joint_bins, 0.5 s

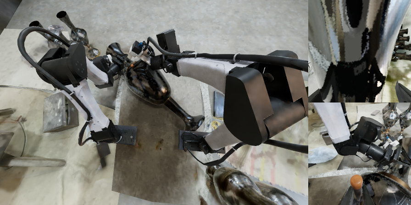R joints 32 108 66 2 -52 -30, 321 129 295, -1 92 -39, 100 -1 -5, 11. L joints 16 133 48 58 41 -64, 473 250 138, 83 -43 -35, 25 -27 93, 92. Camera 50 1 709, 25 6 -97, 8 -100 -4

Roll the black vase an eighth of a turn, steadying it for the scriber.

128 126 130 124 129 128 0 128 127 128 127 131 129 255
